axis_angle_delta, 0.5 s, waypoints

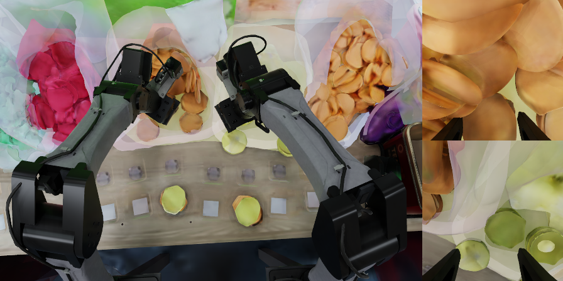R 408 -82 74, 23 10 -97, 42 -91 1, 68. L 463 105 24, 32 -26 -91, -62 -78 0, 63. Camera 149 -6 761, 27 -1 -96, -5 -100 -1

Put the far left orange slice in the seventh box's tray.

right position: 1.4 -2.2 -2.6; rotation: -0.24 0.85 -0.47 4.0; gripper: 6.8
left gripper: 6.4
